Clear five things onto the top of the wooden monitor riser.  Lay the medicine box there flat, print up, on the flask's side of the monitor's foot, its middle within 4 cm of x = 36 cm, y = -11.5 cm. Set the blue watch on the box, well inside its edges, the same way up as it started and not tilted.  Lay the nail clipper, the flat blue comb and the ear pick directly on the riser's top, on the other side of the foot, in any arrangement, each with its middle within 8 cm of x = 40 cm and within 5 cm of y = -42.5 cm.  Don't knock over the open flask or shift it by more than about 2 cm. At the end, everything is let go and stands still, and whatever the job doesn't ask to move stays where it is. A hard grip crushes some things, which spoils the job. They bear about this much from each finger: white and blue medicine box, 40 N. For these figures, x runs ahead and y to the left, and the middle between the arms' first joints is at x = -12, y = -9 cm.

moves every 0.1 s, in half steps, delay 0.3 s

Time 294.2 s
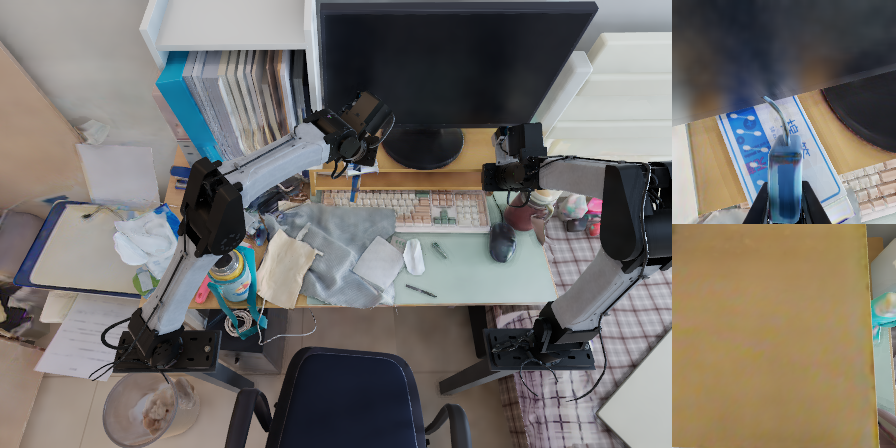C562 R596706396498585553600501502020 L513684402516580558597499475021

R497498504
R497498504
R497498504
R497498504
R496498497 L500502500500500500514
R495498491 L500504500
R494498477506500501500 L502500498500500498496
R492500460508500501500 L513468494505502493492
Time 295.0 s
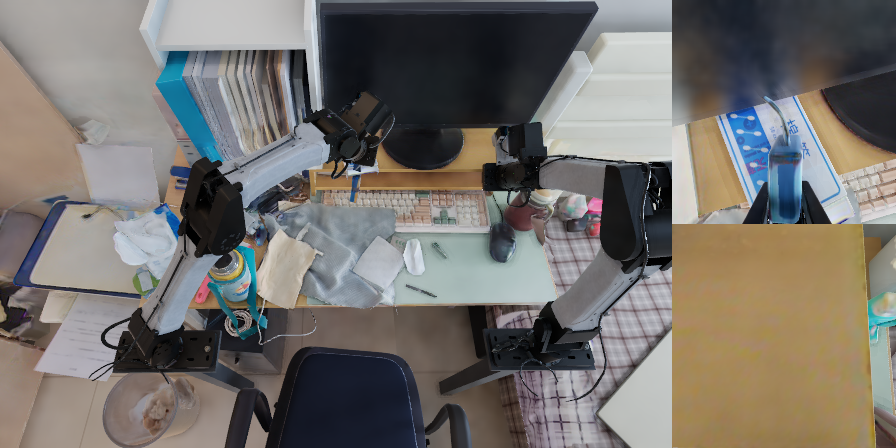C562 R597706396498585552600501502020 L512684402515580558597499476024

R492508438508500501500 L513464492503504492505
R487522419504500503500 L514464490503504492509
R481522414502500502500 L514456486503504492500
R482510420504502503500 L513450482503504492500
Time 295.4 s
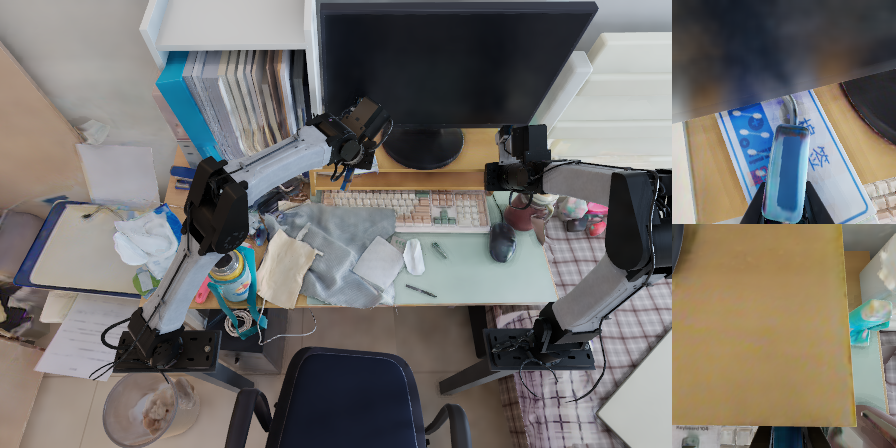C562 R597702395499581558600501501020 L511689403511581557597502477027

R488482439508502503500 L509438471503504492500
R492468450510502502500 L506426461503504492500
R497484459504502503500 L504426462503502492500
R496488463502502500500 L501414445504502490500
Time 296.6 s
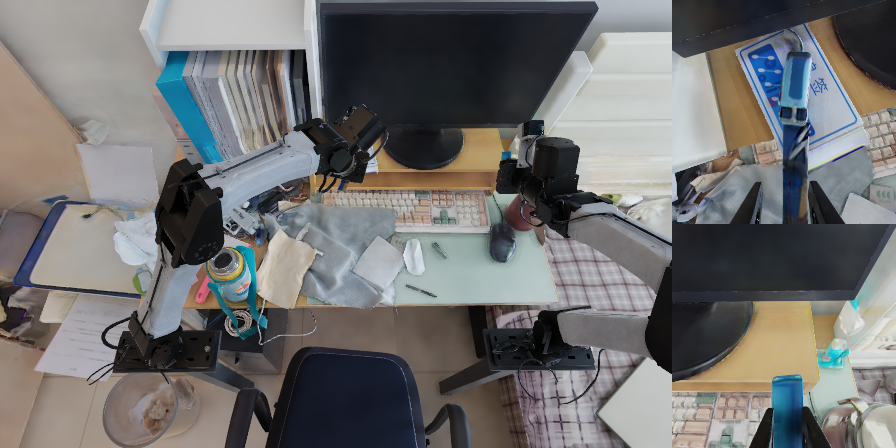C562 R595677387498556583600502501020 L505682388509584553597506475033

R505540521482498499500 L508414465513498482500
R504560525476498500500 L510428485511496482500
R505574533474496500500 L509442493508496485500
R501576531476496500500 L509444493508496485500
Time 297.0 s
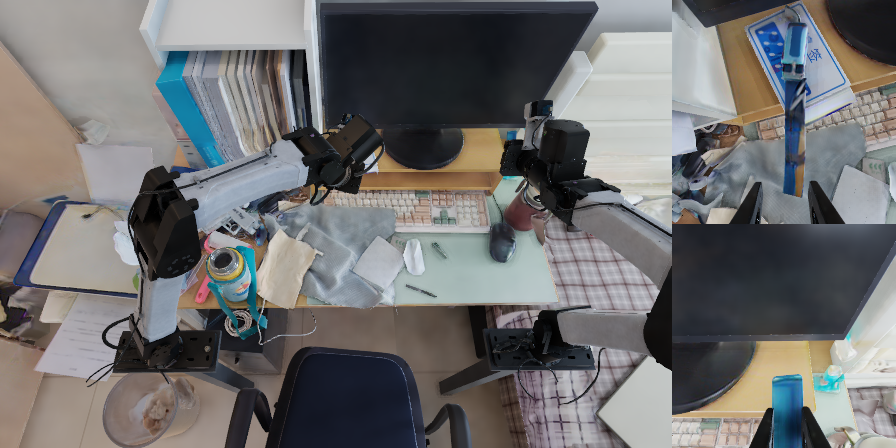C562 R595667393498550587600502501020 L502677379510584554596505474033

R498578522476496500500 L509444495510498485500
R496576514475494502500 L511444496510498485500
R496568510477496502500 L511446498510498485500
R497564504479496503500 L511456498508500487500
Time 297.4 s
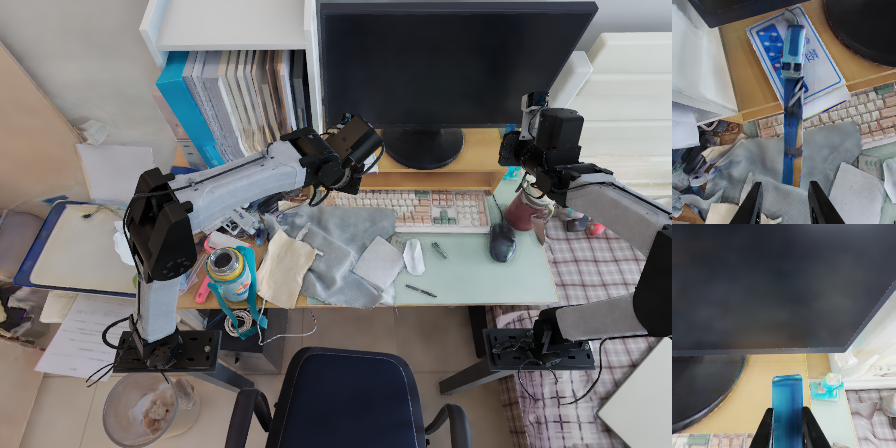C562 R596671400500553585600501499020 L502676378510583554597505475033

R496566499480496501500 L510474500506500491500
R496568497480496501500 L508490501
R498568500479496503500 L506502503
R498568500479496503500 L504504503
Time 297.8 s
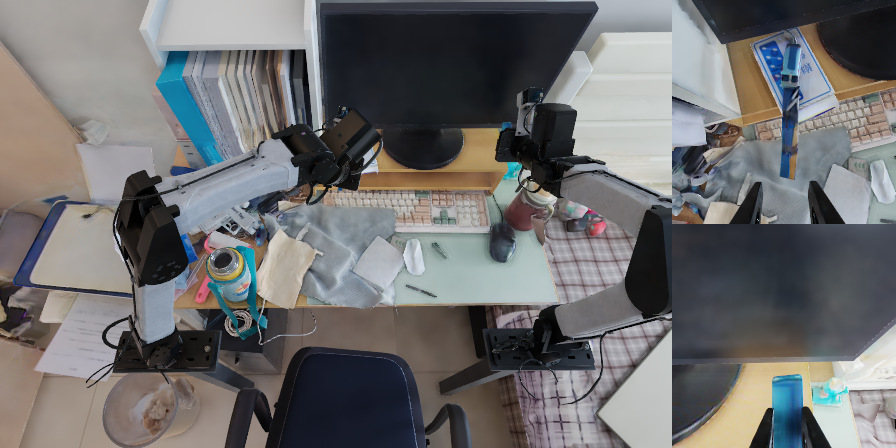C562 R597673404500555583600501500020 L502669377514581557597501476033

R499564496479496503500 L504504501
R496560489479496503500 L502504500
R494558485479496503500 L500506500
R495556483480496501500 L500506500
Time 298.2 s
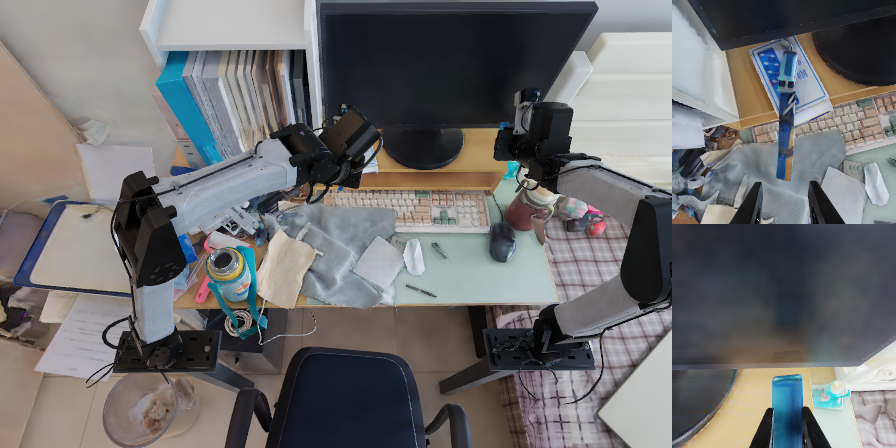C562 R597676407500556583600501500020 L503668377515580558597499476033

R495558483480496501500 L500506500
R495560481480496501500 L500506500
R497556481482496501500 L500506500
R499542482484498501500 L500504500
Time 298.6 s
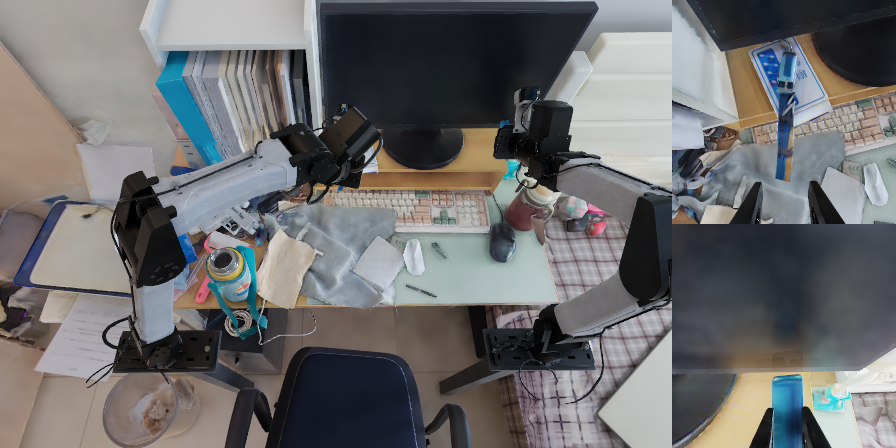C562 R597676407500556583600501500020 L503668377515580559597499476033

R501530484490500500500 L500504500
R500522488492500501500 L500504500
R499516492 L500504500
R501510494 L500506500
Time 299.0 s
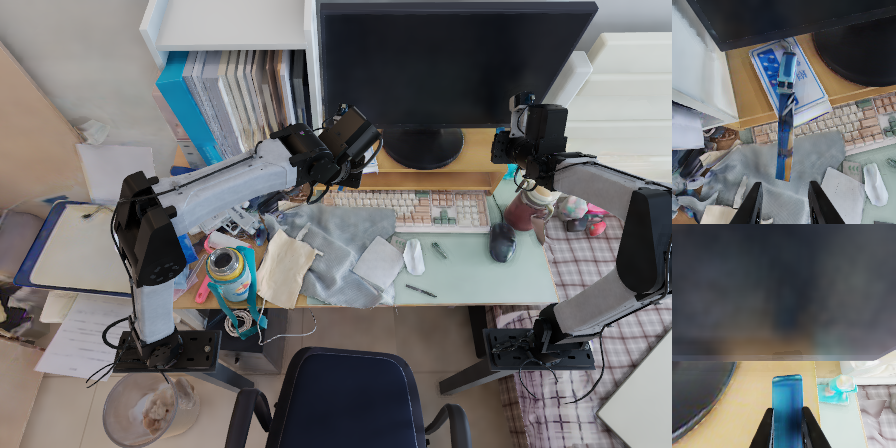C562 R596680406498561579600501502020 L503668378515580559597499476033

R501504496 L500504500
L500504500
L500504500
L500504500
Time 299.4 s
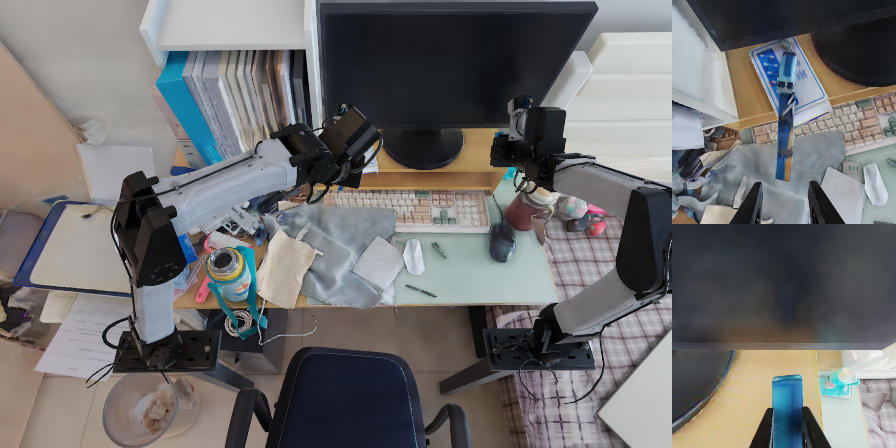C562 R596683405498563577600501502020 L503668378515580559597499476033

L500504500
L500504500
L500504500
hold
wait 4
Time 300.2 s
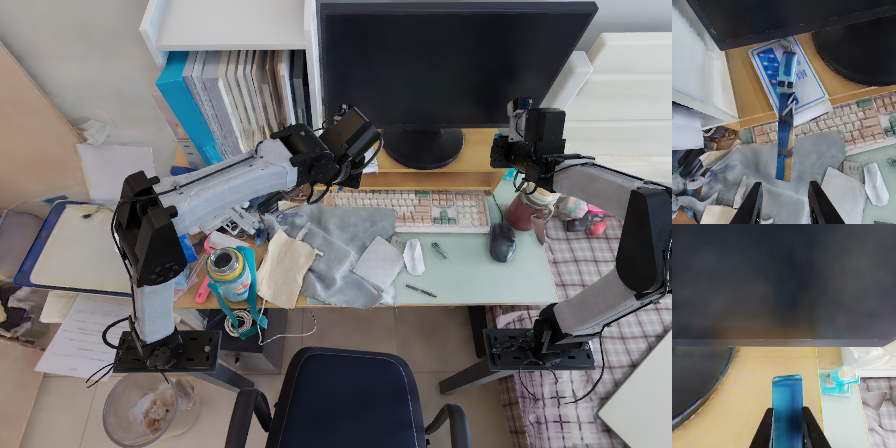C562 R596683405498564577600501502020 L503668378515580558597499476033

R499502504500500500509
R501504504
R500516510
R499526516496500499500
R499536520
R500532522496500499500
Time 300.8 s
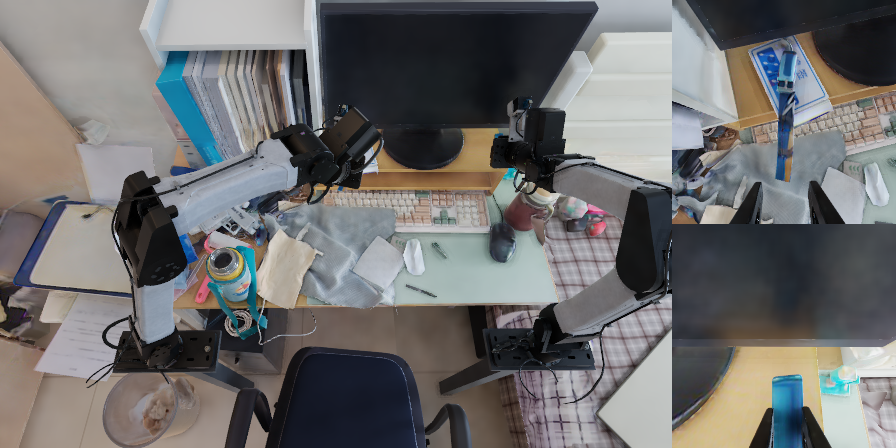C562 R596683405498564577600501502020 L503669378515580558597499476033

R500516524
R500506526
R498500526508500501500
R498500526508500501500
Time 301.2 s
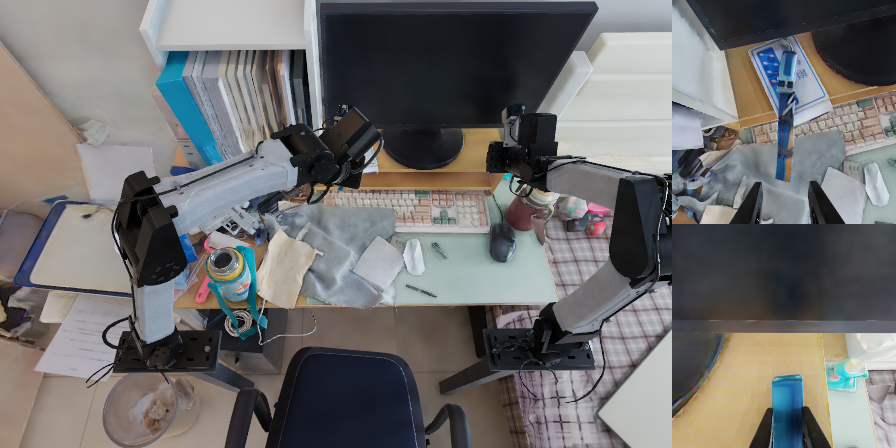C562 R596691405498568573600501502020 L503669378515580558597499476033

R498504522
R499510518
R498514514
R498514510
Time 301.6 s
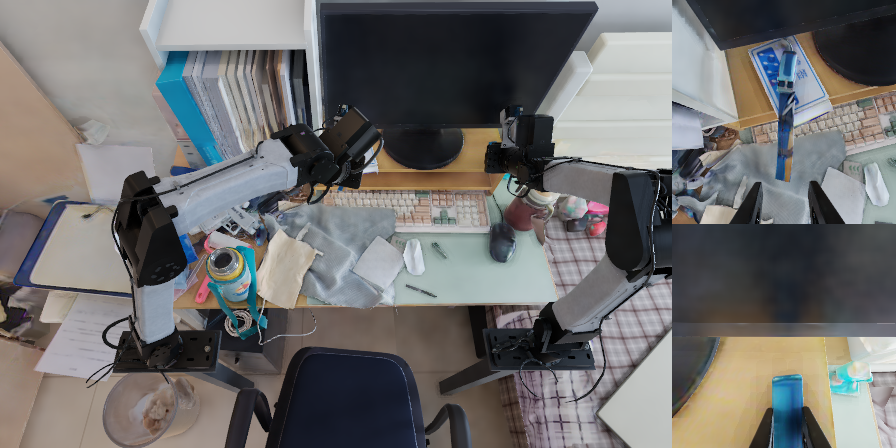C562 R596692407498567574600501502020 L503669378515580558597499476033

R499514506
R499512504
R500512502
R500512502
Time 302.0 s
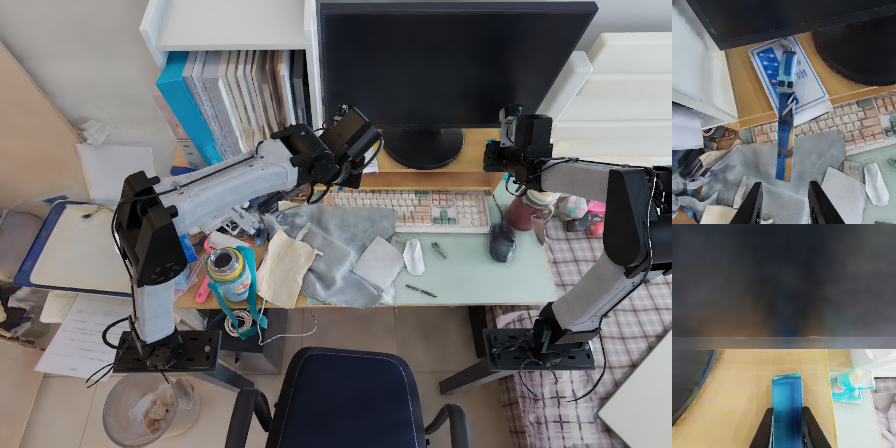C562 R596693409498565576600501501020 L503669378515580558597499476033

R500512502
R500512502
R500510500
R500508498
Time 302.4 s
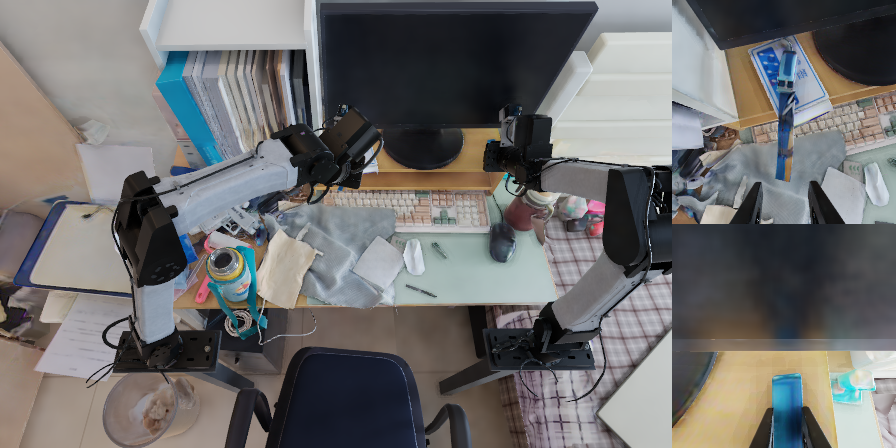C562 R596693409498565576600501501020 L503669377515580558597499476033

R498508498
R499506496
R501506496
R499506496
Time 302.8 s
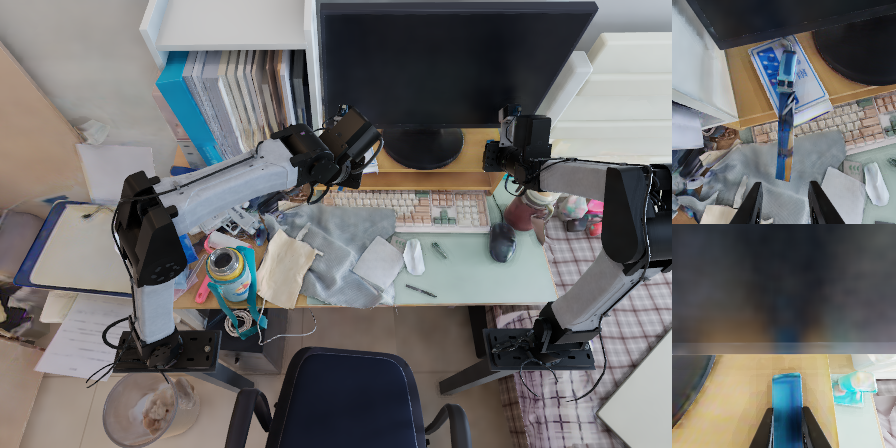C562 R596693410498565576600501501020 L503669377515580558597499476033

R499506496
R499506496
R501506496
R499506496
R499504496
R501504496
R501504496496500499514
R501502496496500499505
R500492502502500500504
R498494502
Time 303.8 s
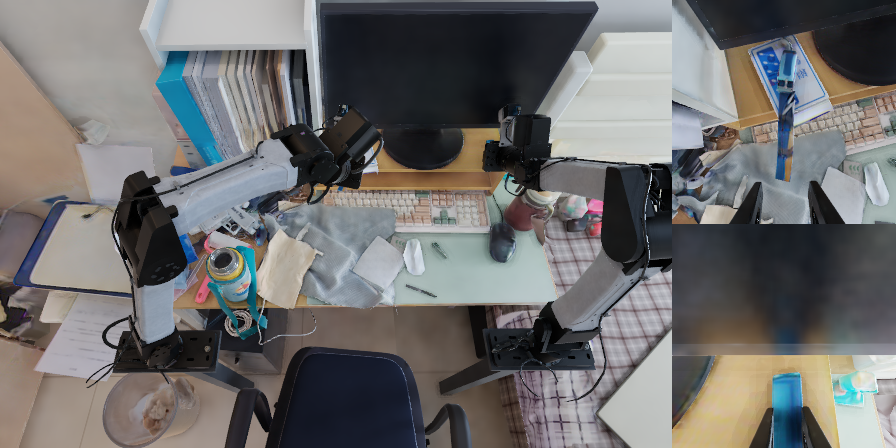C562 R596694409498566575600501501023 L503669377515580558597499476033

R500494502
R500494502
R500494502
R500494502
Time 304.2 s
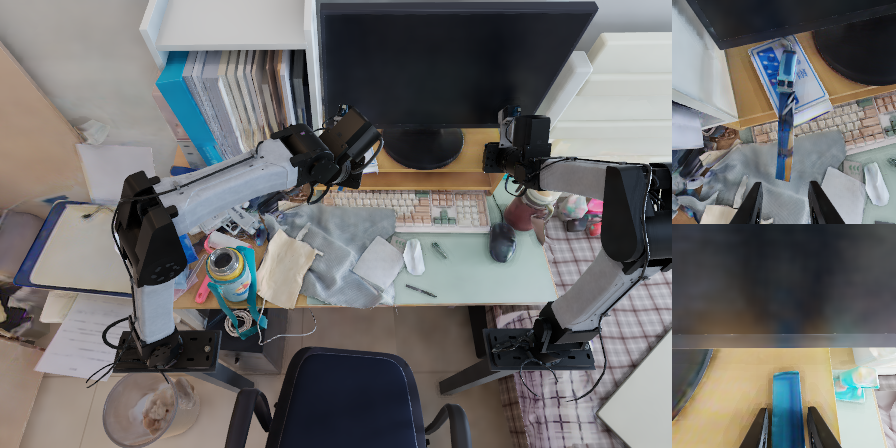C562 R596695409498567574600502501029 L503669377515580558597499476033

R500488498
R499484494
R499468482
R501452470
R490444448502494498500
R477436440506486499500
R472442447508486499500
R460456445506480499500
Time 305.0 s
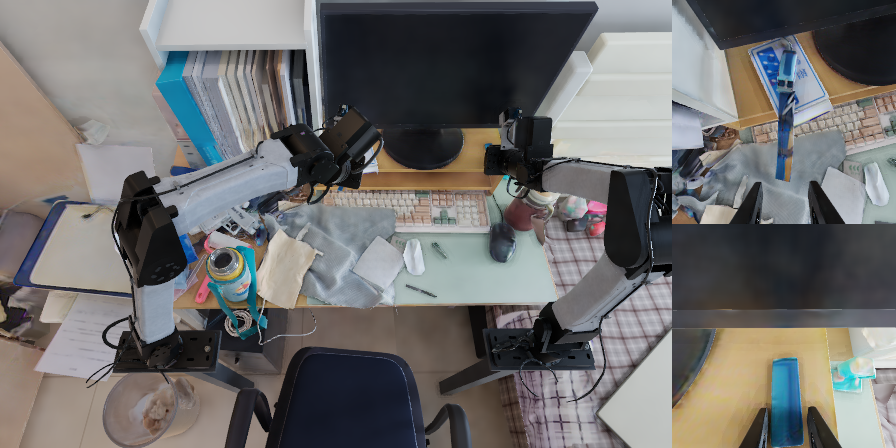C562 R597694405498569572600502501029 L503669377515580558597499476033

R453470440506476499500
R452476435506474499500
R452484435506472499500
R451490439508470499500
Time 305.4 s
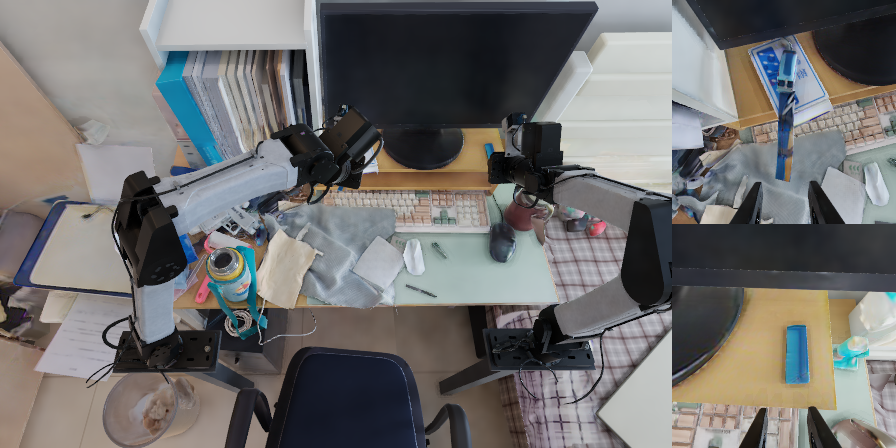C562 R594689395494570571600501507029 L503669377515580558597499476033

R452498444508472499500
R452506444510470502500
R452508448510470502500
R451508452512472502500
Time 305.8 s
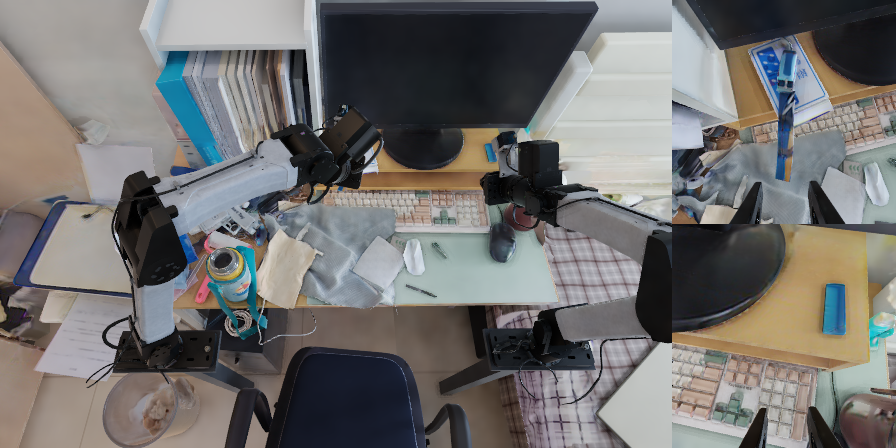C562 R587691382486573567598501519029 L503669377515580558597499476033

R448504457516472503500
R448504459517472505500
R451504462517472505500
R451508464517472507500
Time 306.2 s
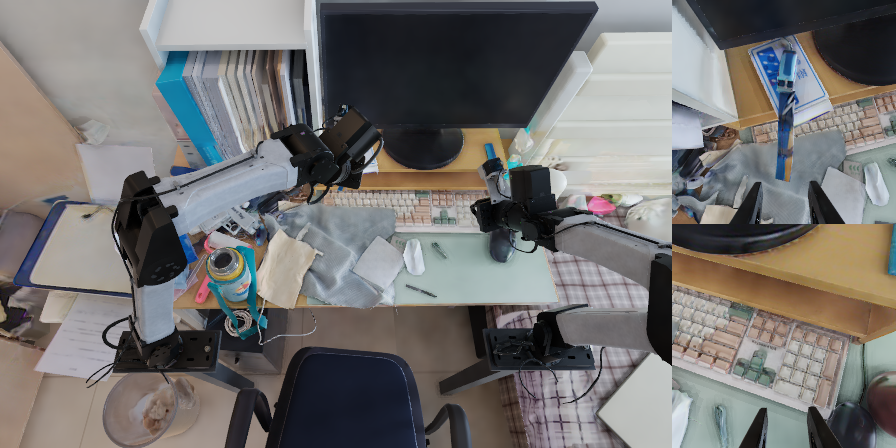C562 R582699370479577561595501532029 L503669377515580558597499476033

R451510468519472507500
R452510472519474507500
R461494492519480507500
R465490504521482509500
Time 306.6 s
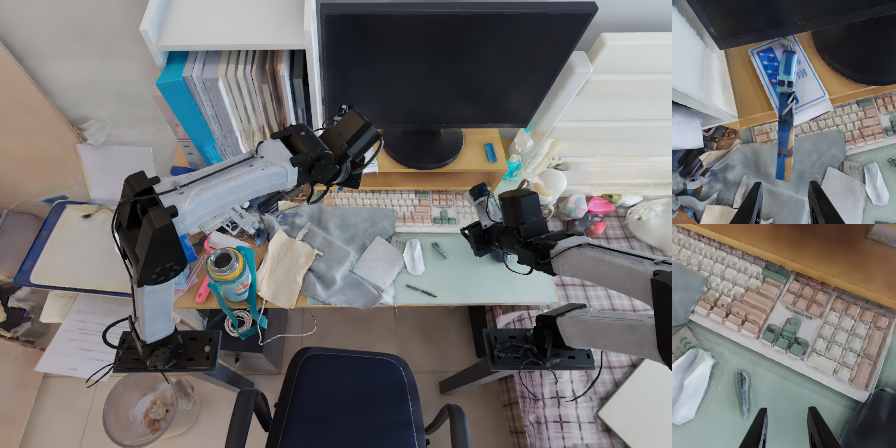C562 R576707359471578556590502544029 L503669377515580558597499476033

R468492511519484509500
R469500503517484507500
R469498503515484506500
R470488509519486509500
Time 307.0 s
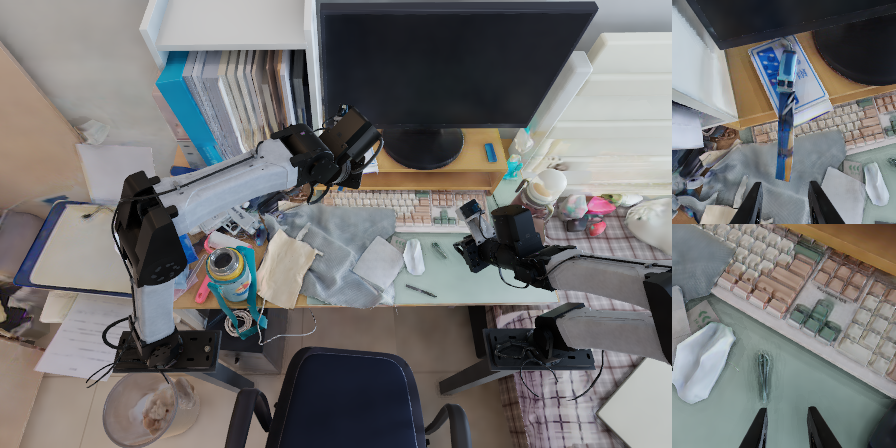C562 R573712353466578553586502551029 L503669377515580558597499476033

R471486514519488509500
R474484512517490509500
R474486512517490509500
R476486512515490508500
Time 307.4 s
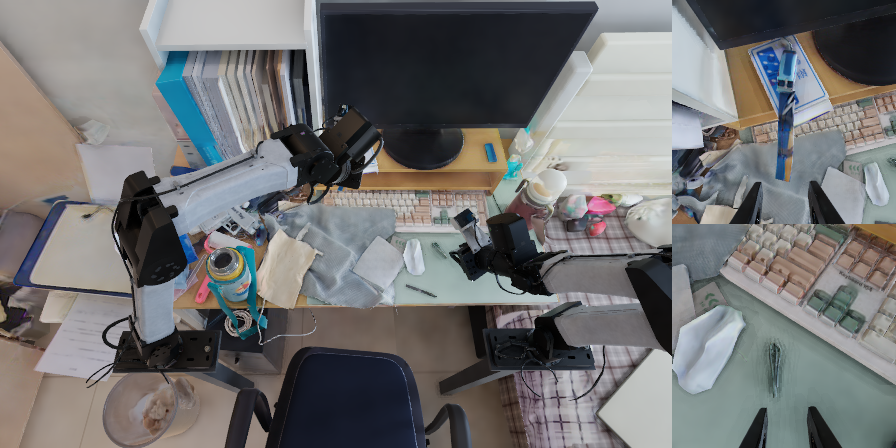C562 R571716350464578551583502556029 L503669377515580558597499476033

R476486510515490508500
R478480513515492508500
R479476515515492506500
R481476517515494506500
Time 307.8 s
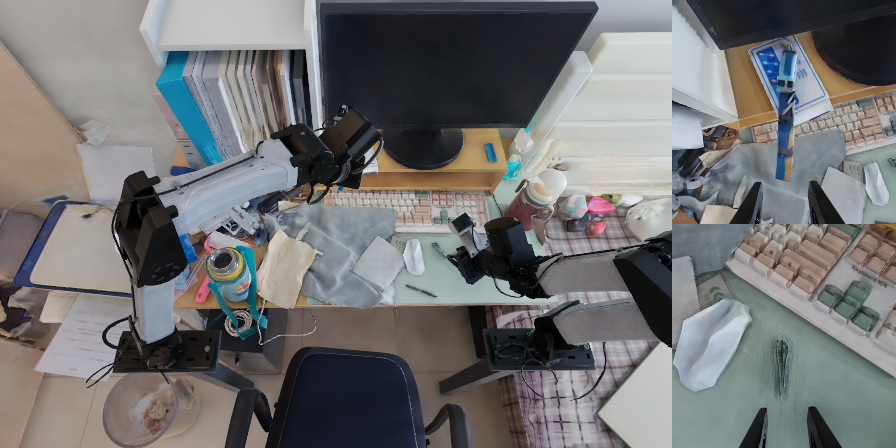C562 R570719349462578550582502558029 L503669377515580558597499476033

R481476517515494506500
R483476516513494506500
R483478516513494506500
R486480514511496506500
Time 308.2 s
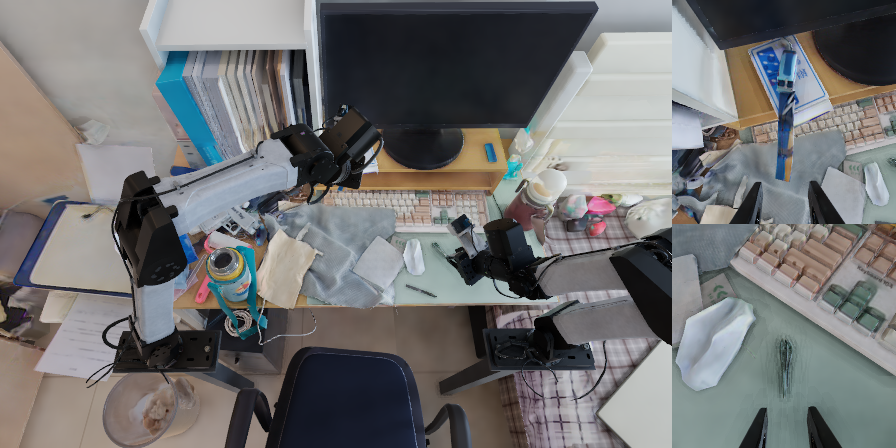C562 R570719349461577550581502559029 L503669377515580558597499476033

R488484510509496506500
R493488507506498503500
R497494504
hold
